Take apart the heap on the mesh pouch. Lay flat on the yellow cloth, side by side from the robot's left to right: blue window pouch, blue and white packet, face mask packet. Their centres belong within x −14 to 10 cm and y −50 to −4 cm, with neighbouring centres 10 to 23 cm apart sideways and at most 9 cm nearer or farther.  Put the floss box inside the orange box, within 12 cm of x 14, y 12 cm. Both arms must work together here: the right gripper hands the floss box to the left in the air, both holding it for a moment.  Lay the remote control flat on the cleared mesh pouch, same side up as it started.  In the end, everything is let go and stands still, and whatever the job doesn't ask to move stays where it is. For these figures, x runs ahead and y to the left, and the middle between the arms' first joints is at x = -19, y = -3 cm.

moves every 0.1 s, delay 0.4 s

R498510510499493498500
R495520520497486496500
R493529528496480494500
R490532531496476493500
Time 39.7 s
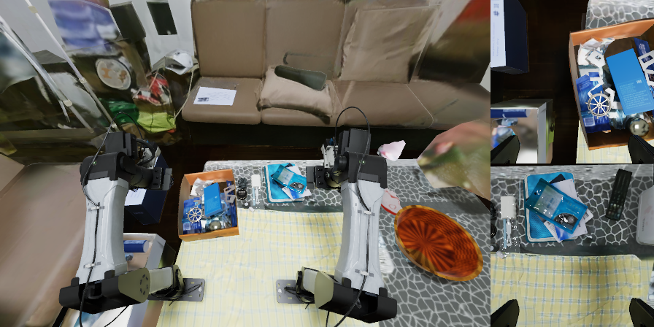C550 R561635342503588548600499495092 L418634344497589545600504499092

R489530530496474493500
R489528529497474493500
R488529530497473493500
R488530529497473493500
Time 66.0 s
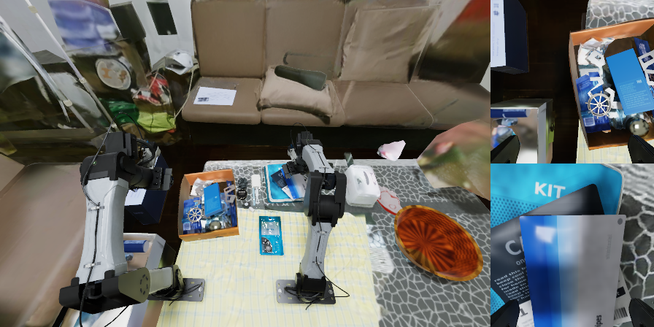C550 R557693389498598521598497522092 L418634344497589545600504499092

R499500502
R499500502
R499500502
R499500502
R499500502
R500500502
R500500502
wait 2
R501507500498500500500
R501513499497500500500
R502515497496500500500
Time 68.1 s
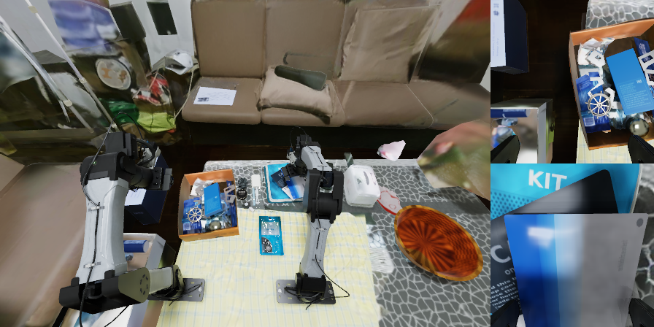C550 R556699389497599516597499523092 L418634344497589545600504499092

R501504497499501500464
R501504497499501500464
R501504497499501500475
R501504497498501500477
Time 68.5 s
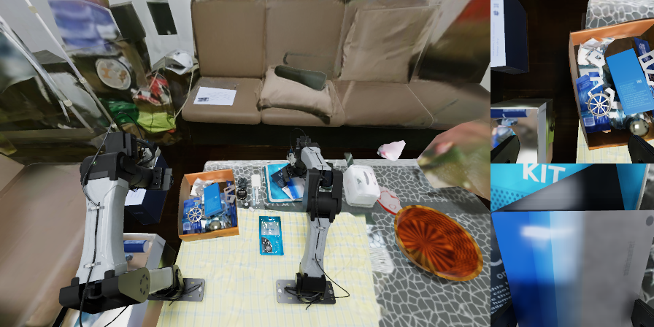C550 R557701388497599515597500522092 L418634344497589545600504499092

R501504497498501500478
R501504497499501500478
R501503497
R501503497
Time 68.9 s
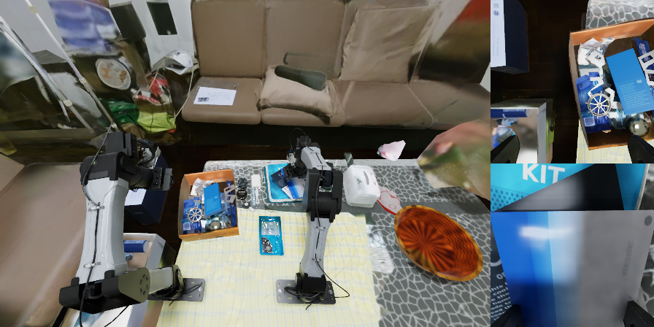C550 R557701388497599515597500522079 L418634344497589545600504499092

R501503497
R501503497
R501503497
R501503497
R501503497
R501503496
R500503496
R500503496
R500503496
R500503496
R500503496
R500503496
R500503496
R500503496
R500502496
R500502496
R500481498504500499490
R500459500510500499490
R500454486509502499490
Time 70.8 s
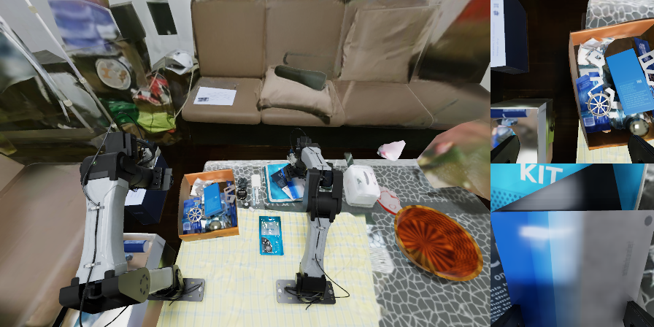C550 R557702388496599515598500522078 L418634344497589545600504499092

R500451477510504499490
R501458480509504499490
R501470476506505499490
R502480470503506499490
R502485461501506499490
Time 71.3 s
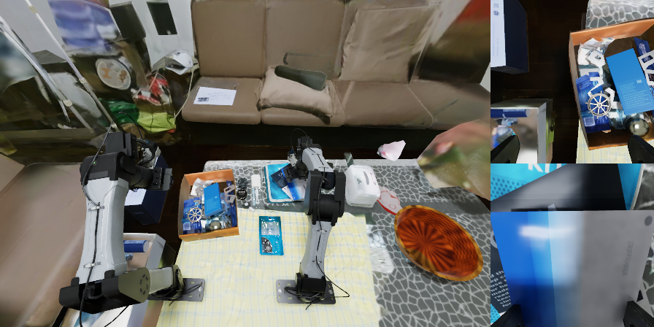C550 R556698384497599517598500521078 L418634344497589545600504499092

R502482462503507499490
R502480463504507499490
R502481463504507498490
R503483463503507498490
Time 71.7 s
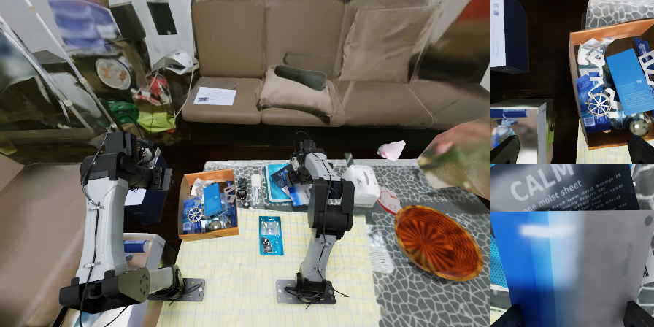C550 R556693373497598517599500517078 L418634344497589545600504499092

R503484463503507498490
R503485462503507498490
R503487460502507498490
R503489459501507498490
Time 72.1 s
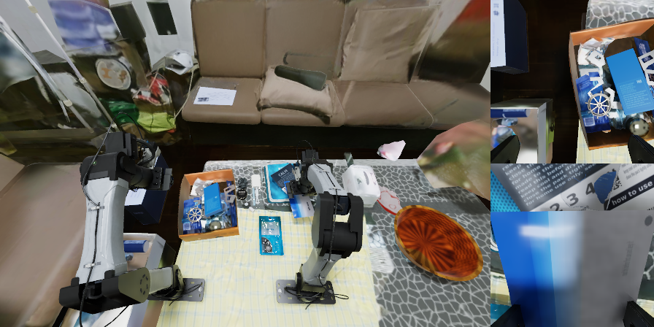C550 R555692358497599515599501511078 L418634344497589545600504499092

R503491461500507498490
R503499463501507498490
R504507465501507498490
R504507476501505498490
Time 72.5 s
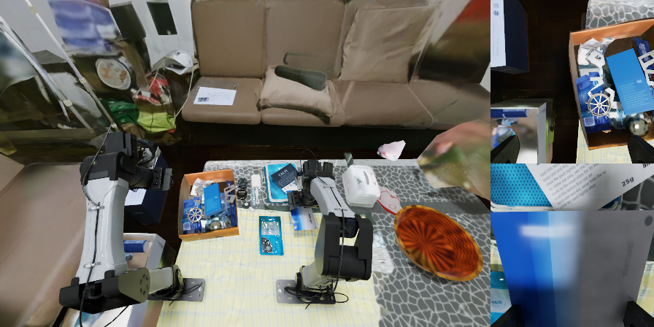C550 R554691344498599515600502504078 L418634344497589545600504499092

R504513487503503498490
R504518494504502498490
R503520491503501498490
R503516494
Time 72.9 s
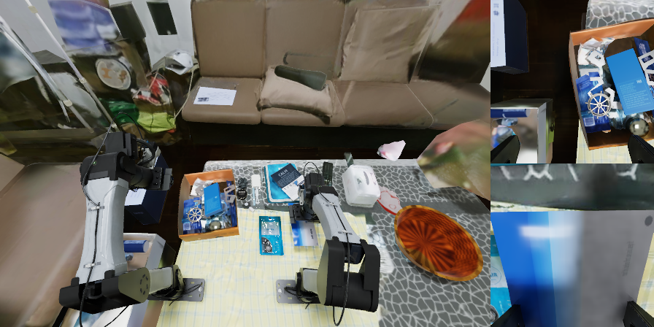C550 R554693330498599511600502498078 L418634344497589545600504499092

R503511498503500498490
R503508501503500498490
R502507501502500498490
R503506501
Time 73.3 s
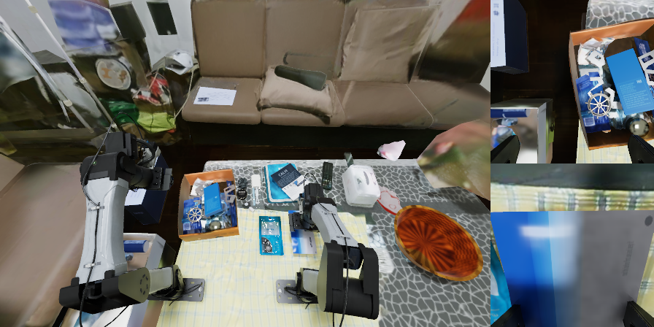C550 R554702325499599511600502496078 L418634344497589545600504499092

R503506500
R503505500
R502505500
R502505501
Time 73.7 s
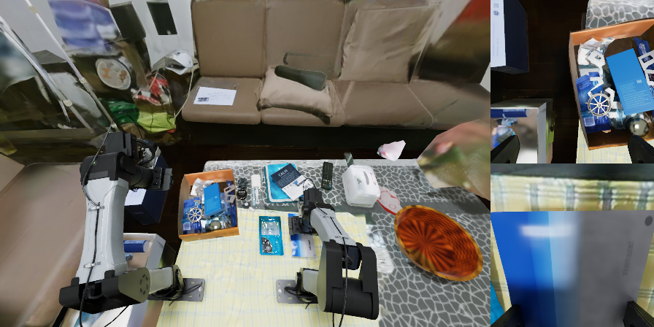C550 R554706325499599513600502496078 L418634344497589545600504499092

R503503502
R503500502
R503498503
R503498503
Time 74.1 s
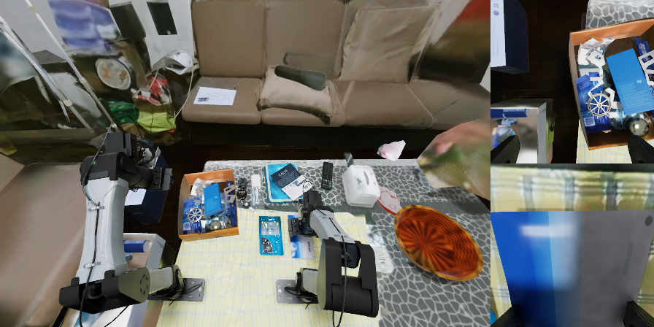C550 R554709324499599513600502496078 L418634344497589545600504499092

R503498503
R503497503
R503497503
R503497503
R503497503
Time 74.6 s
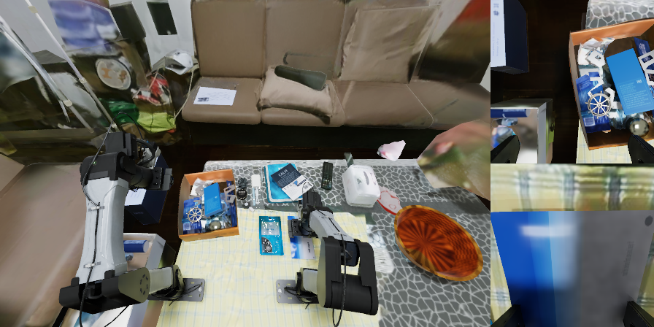C550 R554710324499599513600502496078 L418634344497589545600504499092

R503497503
R503497503
R502497503
R502497503
R501497503
R501497503
R501497503
R501497503
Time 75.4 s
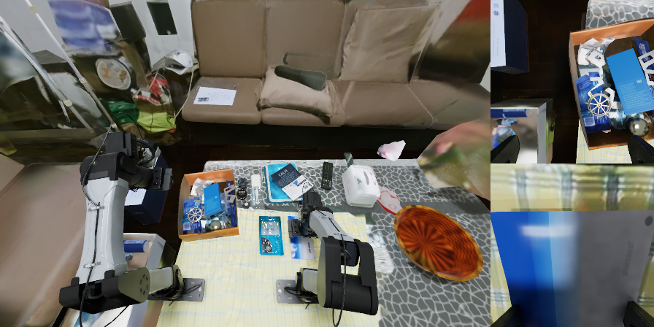C550 R554710324500599513600501495078 L418634344497589545600504499092

R501497503
R500497503
R500497503
R500497503
R500497503
R500497503
R500497503
R500497503
R500497503
R500497503502500500516
R500497503502500500516
R500498503501500500512
R500499502
R500499502
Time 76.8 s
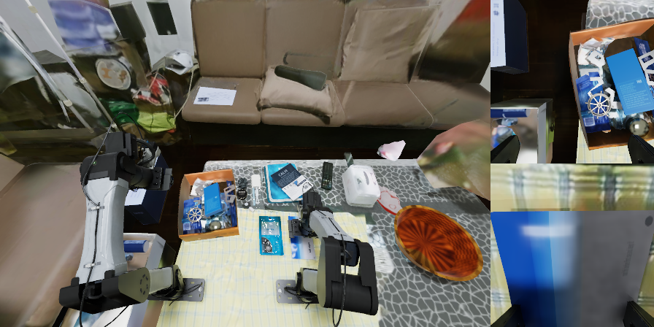C550 R555710324500599513600500495079 L418634344497589545600504499092

R500499502
R501484509509500499500
R501470516516500498500
R503464521520502501460
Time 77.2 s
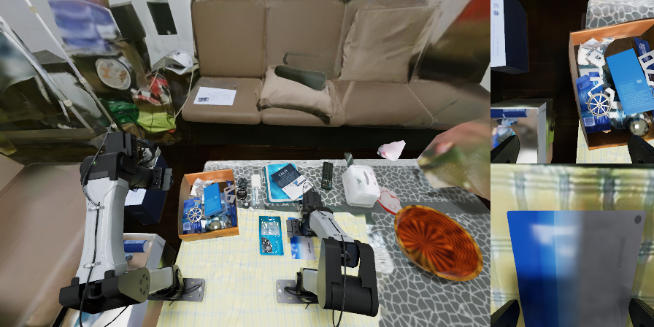C550 R555710324500599513600500495092 L418634344497589545600504499092

R505468522517504505460
R507477524512508512461
R506479529510510517480
R504481531510510521490
R502484530509511524500
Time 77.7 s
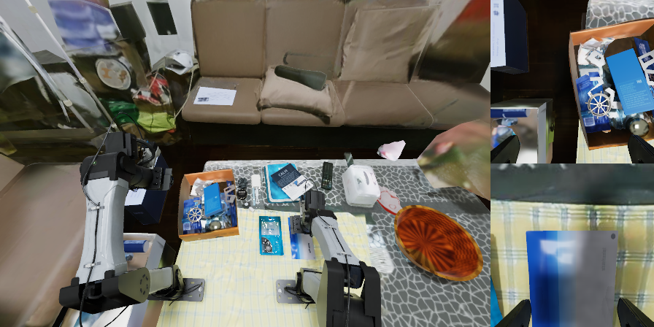C550 R556702328503596529600499494063 L418634344497589545600504499092

R501485529508511525500
R501484530509511525500
R502485531509511526500
R502487531509511526500
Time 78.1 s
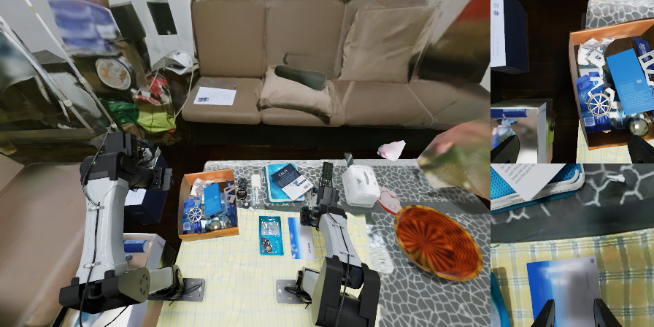C550 R561696336496592539598512482034 L418634344497589545600504499092

R502490529509511526500
R502492527509512527500
R502494525508512527500
R502496524508512527500
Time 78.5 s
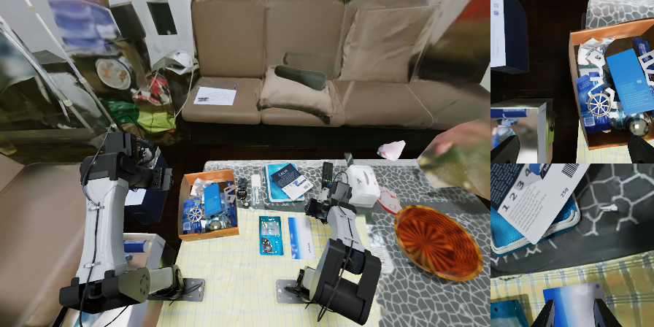C550 R563693345483586549589534471034 L418634344497589545600504499092

R502498523507512527500
R502501520507512528500
R501507517505511529500
R500512513504511531500
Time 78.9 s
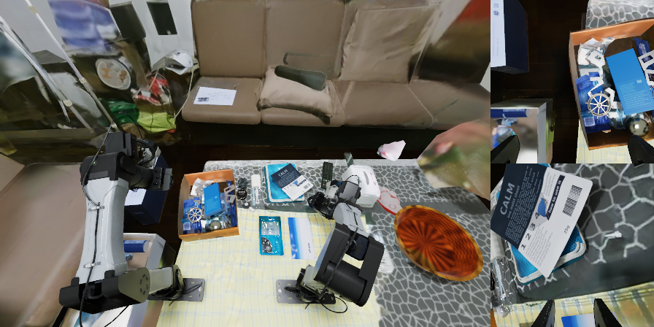C550 R566692354474575561576555464034 L418634344497589545600504499092

R498517509502511532500
R497519508501511533500
R497519508500510533500
R497521506499510532500
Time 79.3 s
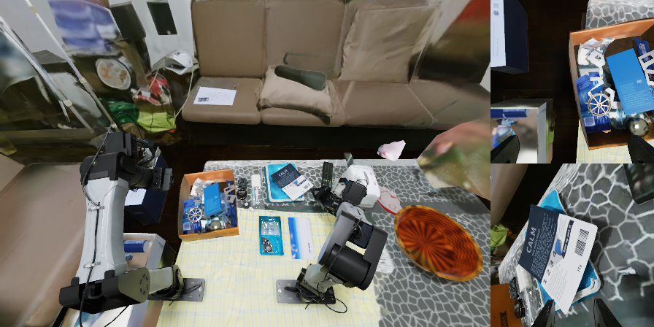C550 R571690364470560574559573465034 L418634344497589545600504499092

R494520499497507526500
R491522496495504522500
R490521496495502517500
R491521497496501513500
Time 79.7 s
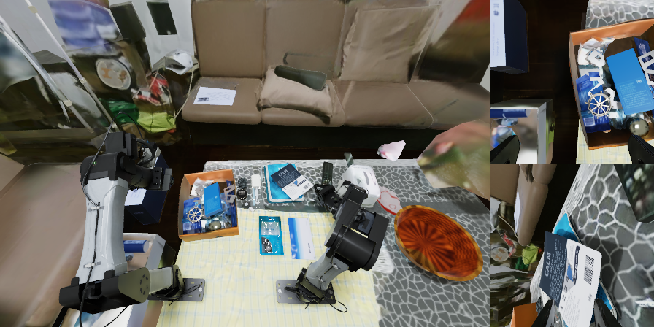C550 R574692371469544584537587468034 L418634344497589545600504499092

R489521496496501511500
R489521497496500510500
R489521497496500510500
R489522497496500509500
